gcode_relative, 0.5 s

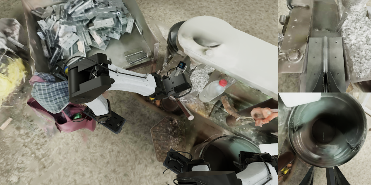R 134 -412 57, 12 -31 -94, -92 -39 1, 36. L 310 9 80, 67 -9 -73, -5 -100 8, 8. Camera -46 -4 756, 30 19 -93, 53 -85 0

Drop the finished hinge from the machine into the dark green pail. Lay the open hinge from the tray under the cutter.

T1 G91 G1 X-0.1 Y0.1 Z-0.4 A-0.3 B0.0 C0.0 S36.2
T2 G91 G1 X-3.4 Y-0.6 Z-17.1 A0.0 B0.0 C0.0 S5.4
